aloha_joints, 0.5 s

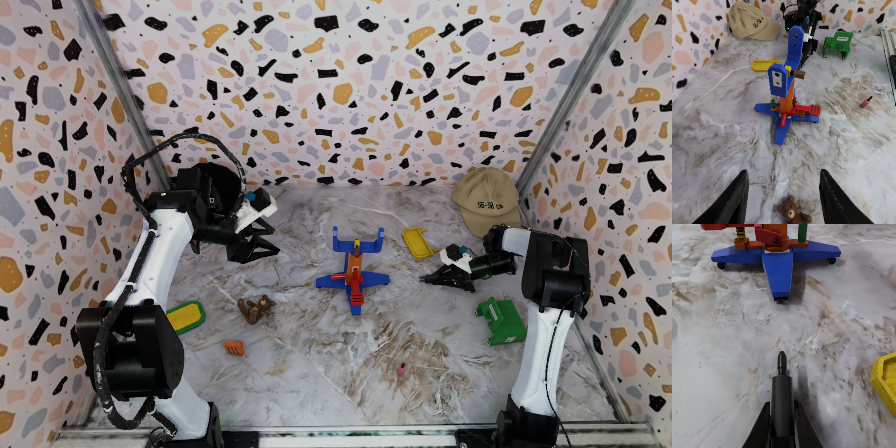R joints -10 136 91 -63 -59 -110, 396 -233 18, 1 87 -49, 100 -1 0, 13. L joints 3 95 88 -67 54 67, 345 185 251, 21 -80 -55, -96 -28 3, 52. Camera -139 70 867, 65 -3 -76, -2 -100 3
[0.051, 1.655, 1.542, -1.173, 0.935, 1.167, 0.56, -0.179, 2.376, 1.582, -1.099, -1.027, -1.921, 0.15]

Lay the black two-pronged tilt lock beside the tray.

[0.051, 1.655, 1.542, -1.173, 0.935, 1.167, 0.56, -0.195, 2.385, 1.615, -1.164, -1.017, -1.972, 0.37]
